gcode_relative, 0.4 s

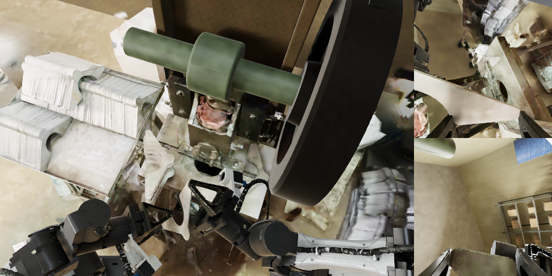R 136 46 307, 52 79 31, -9 41 -91, 68. L 102 108 191, 30 -82 -49, -24 43 -87, 66. Camera -35 10 895, 45 -1 -90, 0 -100 1

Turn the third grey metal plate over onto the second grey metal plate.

T1 G91 G1 X1.8 Y-0.8 Z0.3 A-0.1 B-0.4 C-0.5 S48.7
T2 G91 G1 X-0.3 Y0.2 Z-0.5 A0.0 B0.2 C0.0 S55.1
